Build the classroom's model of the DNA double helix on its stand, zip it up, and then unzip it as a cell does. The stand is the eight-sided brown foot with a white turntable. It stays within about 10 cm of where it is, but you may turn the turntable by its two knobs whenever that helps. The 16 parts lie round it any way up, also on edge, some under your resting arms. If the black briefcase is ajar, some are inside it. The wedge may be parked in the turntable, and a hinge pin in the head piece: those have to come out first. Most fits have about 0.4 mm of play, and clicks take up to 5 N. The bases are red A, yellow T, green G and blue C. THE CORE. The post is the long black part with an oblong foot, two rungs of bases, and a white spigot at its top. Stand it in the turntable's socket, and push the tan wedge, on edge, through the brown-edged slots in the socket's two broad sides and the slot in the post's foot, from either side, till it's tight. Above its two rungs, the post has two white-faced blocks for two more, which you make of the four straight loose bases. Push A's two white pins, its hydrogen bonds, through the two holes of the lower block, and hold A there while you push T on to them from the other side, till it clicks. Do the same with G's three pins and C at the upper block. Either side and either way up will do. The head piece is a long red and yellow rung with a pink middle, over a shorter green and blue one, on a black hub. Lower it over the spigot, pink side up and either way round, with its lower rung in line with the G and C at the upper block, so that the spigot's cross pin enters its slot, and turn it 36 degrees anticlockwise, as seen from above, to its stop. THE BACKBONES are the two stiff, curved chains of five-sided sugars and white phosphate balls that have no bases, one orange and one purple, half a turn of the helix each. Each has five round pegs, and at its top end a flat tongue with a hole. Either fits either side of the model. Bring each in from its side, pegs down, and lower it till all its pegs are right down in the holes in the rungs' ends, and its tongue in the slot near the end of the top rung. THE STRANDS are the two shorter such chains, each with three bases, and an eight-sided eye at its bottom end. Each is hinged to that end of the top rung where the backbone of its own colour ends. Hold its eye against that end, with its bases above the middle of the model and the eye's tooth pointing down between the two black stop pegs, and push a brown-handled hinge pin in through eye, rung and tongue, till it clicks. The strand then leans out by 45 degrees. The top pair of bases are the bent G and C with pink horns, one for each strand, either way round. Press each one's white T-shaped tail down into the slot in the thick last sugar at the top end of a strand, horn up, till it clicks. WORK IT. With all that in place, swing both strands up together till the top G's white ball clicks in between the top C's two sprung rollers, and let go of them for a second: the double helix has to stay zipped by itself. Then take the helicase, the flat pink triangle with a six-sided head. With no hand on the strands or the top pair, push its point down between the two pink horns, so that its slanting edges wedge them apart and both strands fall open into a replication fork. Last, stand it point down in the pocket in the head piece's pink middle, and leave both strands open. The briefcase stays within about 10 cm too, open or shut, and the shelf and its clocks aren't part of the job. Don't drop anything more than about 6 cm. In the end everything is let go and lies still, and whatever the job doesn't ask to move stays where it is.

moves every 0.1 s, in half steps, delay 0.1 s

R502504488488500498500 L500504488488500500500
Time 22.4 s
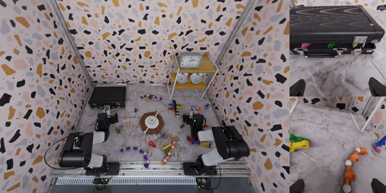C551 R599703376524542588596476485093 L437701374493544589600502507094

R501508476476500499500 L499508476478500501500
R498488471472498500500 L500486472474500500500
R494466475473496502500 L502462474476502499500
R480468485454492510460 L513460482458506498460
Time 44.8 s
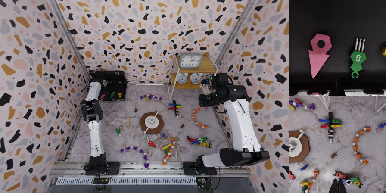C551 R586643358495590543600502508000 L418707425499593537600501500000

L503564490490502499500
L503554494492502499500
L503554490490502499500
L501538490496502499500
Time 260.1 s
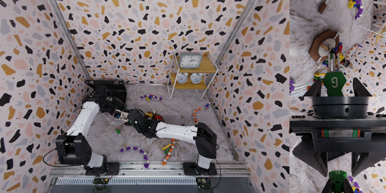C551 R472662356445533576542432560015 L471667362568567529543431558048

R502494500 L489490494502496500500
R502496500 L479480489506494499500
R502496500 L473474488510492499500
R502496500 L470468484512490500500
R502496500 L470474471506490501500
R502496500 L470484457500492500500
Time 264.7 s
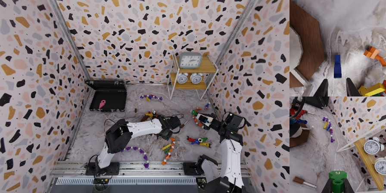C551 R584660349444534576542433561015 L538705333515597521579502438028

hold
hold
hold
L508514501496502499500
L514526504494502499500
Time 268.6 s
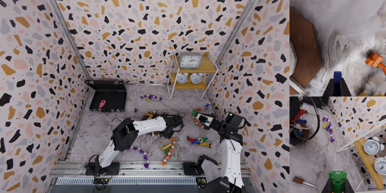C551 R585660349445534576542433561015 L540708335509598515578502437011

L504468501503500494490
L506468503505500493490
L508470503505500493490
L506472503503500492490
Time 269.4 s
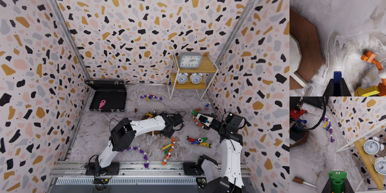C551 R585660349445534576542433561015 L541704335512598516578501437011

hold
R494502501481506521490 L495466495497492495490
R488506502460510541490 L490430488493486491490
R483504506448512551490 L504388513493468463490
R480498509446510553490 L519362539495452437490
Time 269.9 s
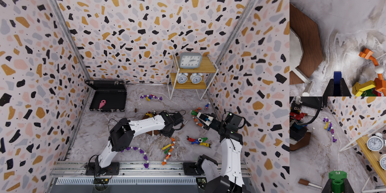C551 R584662349444536574551444565015 L540699334514598515580497440011

R478490511446510551490 L510370558494444426490
R478490511442510550490 L501394563494444428490
R474488510438512552490 L495434548492456444490
R472490512434514553490 L499458536492468454490
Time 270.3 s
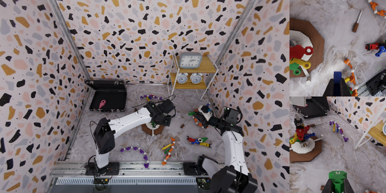C551 R582663352437541566565481574015 L538676343541588523588469464011

R470494512427516554490 L506464531494474459490
R470494514424516554490 L508458531494476457490
R467496515420518551490 L507458535498478455490
R466498513418518549490 L505464537500480456490
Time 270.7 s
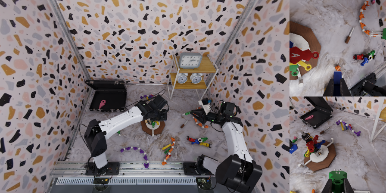C551 R579663356430546555570525567015 L535670348554580528584451479011

R464500513415520546490 L503478533499484464490
R464500513413520544490 L506488527500488470490
R462502513411522542490 L511490524500490474490
R460504510410522537490 L509490522502490474490
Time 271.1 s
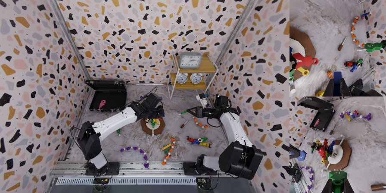C551 R574665359424550542565564541015 L533667352562571532578438487011

R458506510408522533490 L509486522502492474490
R458506510407522531490 L505486521504492474490
R458508508405524527490 L505486521503494476490
R459510506404524522490 L505488519503494476490
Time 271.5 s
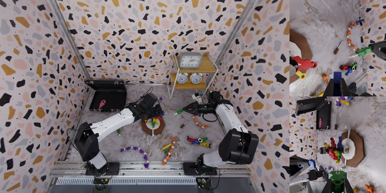C551 R568667363419552527555584501015 L532666354567566535572431492011

R455512504404524518490 L505488519503494476490
R455514504403524516490 L505490519503494476490
R453518501401524512490 L503488519503494476490
R453518501400524508490 L503488519503494476490
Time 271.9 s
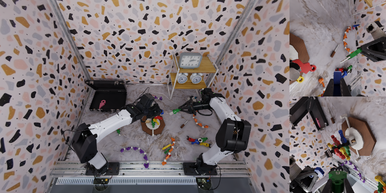C551 R562672366416554510543576451015 L531666357571560538566425496011

R452520497402522504490 L502486516503494476490
R452520495405522500490 L502486514503496476490
R467510489431516500490 L505488511505498480490
R482500487456510500490 L509488507506500487490
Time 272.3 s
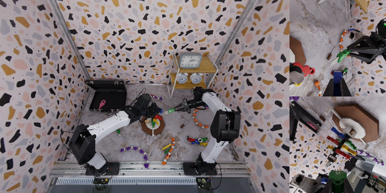C551 R555677367416554495535548420015 L529665358574554541560420499011

R492492487476506501490 L511490506505502491490
R493490491486502500490 L509494505505502493490
R493492493492498501490 L510496503505502493490
R493492493494498501490 L508498503503502494490
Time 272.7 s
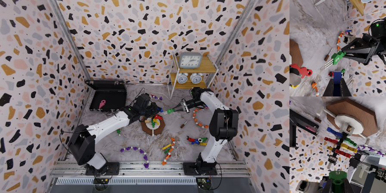C551 R555676367416554494533541415015 L530664359575552541558418498011

R495494493 L504500503
R495498493
R497500495
L500504502
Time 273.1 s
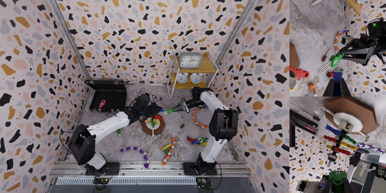C551 R554676366416553492533539414015 L530663359577549541555417496011

L500506500
L500506500
L500506500
L500506500
L500506500
R487508504480504499490 L495504503498498498490
R475516504458508496490 L491502505499496494490
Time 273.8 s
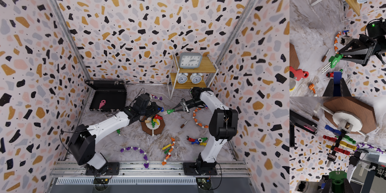C551 R554676366416553491533539414015 L530663359577549541555417496011

R467524505446510494490 L489500506500494488490
R465526501443512492490 L487492506500494484490
R472522498449512491490 L489478506503496480490
R478518499457512492490 L491464507505496479490
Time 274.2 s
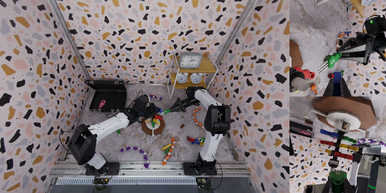C551 R548681367417552481532516407015 L528668360577548542553415501011

R484514498463510493490 L491460505507496477490
R488512496469508493490 L490462503507496477490
R493506495477506495490 L488466502505496479490
R497502493484504496490 L488466502505496479490
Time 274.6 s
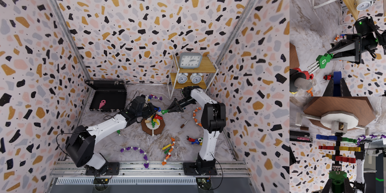C551 R545683368418552476530503405015 L526666361579542545546411502011

R501500494488504496490 L488464502507498479490
R501500494490504497490 L486466500507498477490
R501500496492504497490 L488458500508498475490
R503500496492502497490 L490452501508498471490
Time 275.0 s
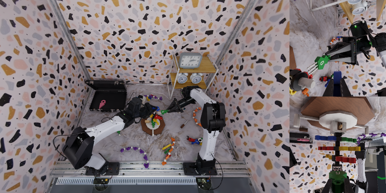C551 R545683368418551476529501404015 L523665361581535547538408503011

R503500496494502499490 L480440495512500461490
R501500496 L465434489513500453490
L454416483520500444490
L452392481529500440490
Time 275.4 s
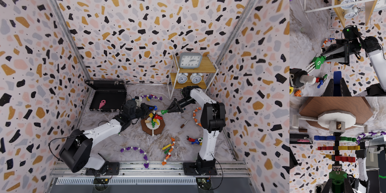C551 R545683367418551475528499404015 L517662361584520550522403503011

L453438479533500440490
L449496476530500446490
L464574483513500467490
L483610491500498486490
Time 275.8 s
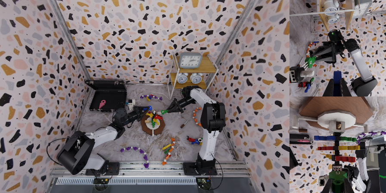C551 R545683367418551475528498404015 L510665359585500553502400496011

L499580492503500492490
L503550492507500495490
L505506495511500494490
L505484497513500492490
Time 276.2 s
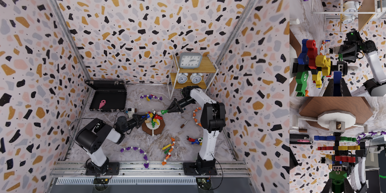C551 R545683367418551475528498404015 L508684358584504554503400504011

L502478498511500494490
L502486498507500495490
L502496498
L502500498
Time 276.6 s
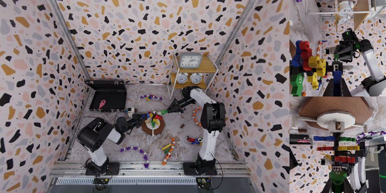C551 R545683367418551475528498404015 L508681358584499554499400499011

L502502498
hold
hold
hold
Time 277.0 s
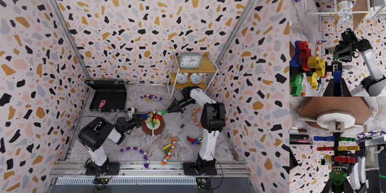C551 R545683367418551475528498404015 L508682358584498554499400498011

hold
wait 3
R494500499502502500490
R488500498
R486496500506504501490
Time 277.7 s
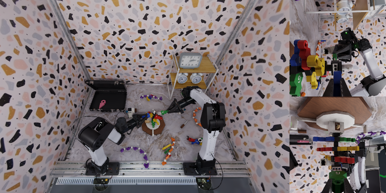C551 R545684367418551475528496404015 L509681357585498553499400498011

R481488503508502503490
R479482505510502503490
R481478507512500504490
R487478506512500504490
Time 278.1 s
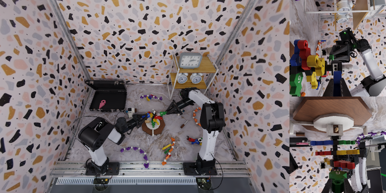C551 R542686366418551474527494404015 L509682357585498553499400498011

R491476505510500503490
R495476505510502503490
R495476505510502503490
R495476505510502503490
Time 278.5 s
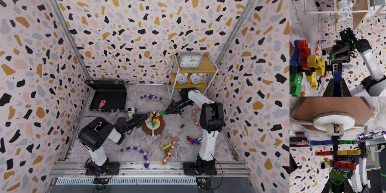C551 R542686366418551474527495404015 L509682357585498553499400498011

R495480503510500503490
R497488504506500503490
hold
hold
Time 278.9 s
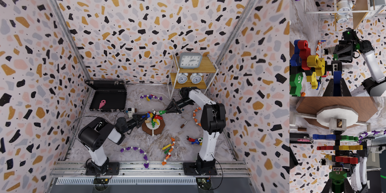C551 R542683366417551477527499404015 L509682357585498553499400498011

hold
R498502502
R498500500500500498490
R496500499
R494500499
R496500499498498498490
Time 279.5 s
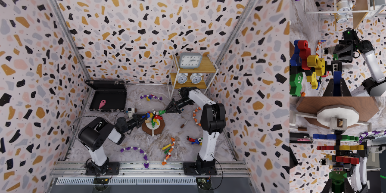C551 R541683367417551477527499404015 L509682357585498553499400498011

R496500499
R496500499
R496500499
R494500501
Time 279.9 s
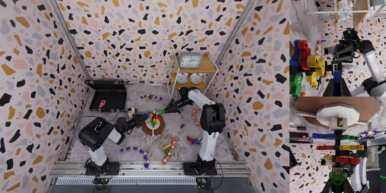C551 R540683366417551476528499404015 L509682357585498553499400498011

R494500501498498498490
R494500501
R496500501
R496502501
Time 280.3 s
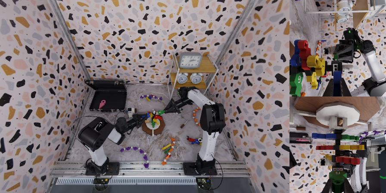C551 R539682366418551476528499404015 L509682357585498553499400498011

R496502501
hold
hold
hold
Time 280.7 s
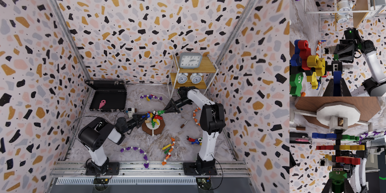C551 R539682366418552476529500404015 L509682357585498553499400499011

hold
hold
hold
hold
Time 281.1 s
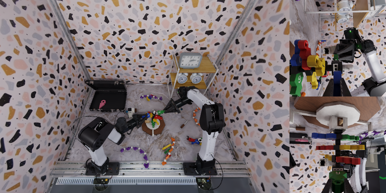C551 R539682366418552475529499404015 L509682357585498553499400499011

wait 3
R492500499500500502490
R482498499501502504490
R478496499
R476498497
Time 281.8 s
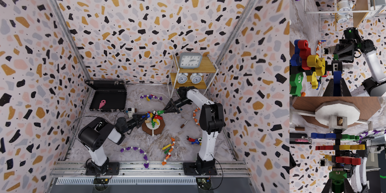C551 R538683366418551474528498404015 L509682357585498553499400499011

R480498495505500505490
R488498496506500503490
R487496494508500501490
R481496491508500501490
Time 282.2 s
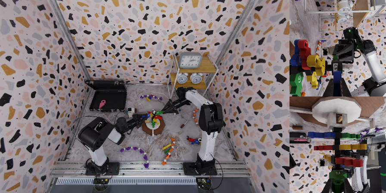C551 R536683365417549474528497404015 L509682357585498553499400499011

R479496491508500501490
R481496491508498501490
R483496493506498501490
R485496494506496501490
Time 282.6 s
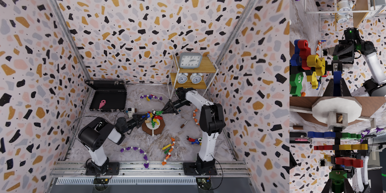C551 R535683365417550475527497404015 L509682357585498553499400499011

R485496494506496501490
R487496494506496501490
R487496494506498501490
R493496495
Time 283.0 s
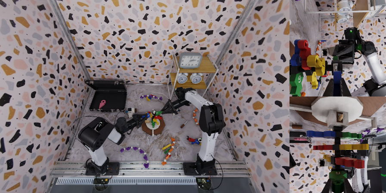C551 R533683365417550475528498404015 L509682357585498553499400499011

R499498496
R498498498
hold
hold
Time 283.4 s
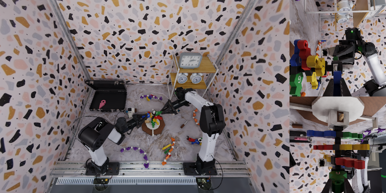C551 R533683365417550476527499404015 L509682357585498553499400499011

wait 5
L502502502500506502490
L504504503499514504490
L509504505499514504490
L515500508502512502490
L513496508502508502490
L507496507504504503490
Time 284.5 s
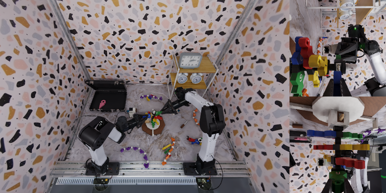C551 R533683365417550476527499404015 L510683357587501549500400501011

L503494505
L503490505506504501490
L503490505506504499490
L503488505506502499490
